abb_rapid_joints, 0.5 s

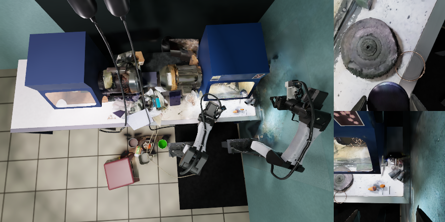R joints -20 75 103 -86 -11 -16, 261 -266 351, 55 1 -83, 0 -100 -1, 59. L joints -30 75 43 -32 16 33, 233 25 94, 23 -44 -87, -91 -42 -3, 45. Camera 74 336 1190, 18 -1 -98, -6 -100 0
T_ROB_R: MoveAbsJ [-19.7,74.8,102.7,-86.2,-10.8,-16.1], vmax, fine, tool0;
T_ROB_R: g_MoveTo 59.0;
T_ROB_L: MoveAbsJ [-29.9,75.1,42.6,-32.0,16.2,32.5], vmax, fine, tool0;
T_ROB_L: g_MoveTo 45.3;

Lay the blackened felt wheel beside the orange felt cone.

T_ROB_R: g_MoveTo 60.1;
T_ROB_L: MoveAbsJ [-41.0,87.9,51.1,-26.9,14.1,32.3], vmax, fine, tool0;
T_ROB_L: g_MoveTo 34.1;
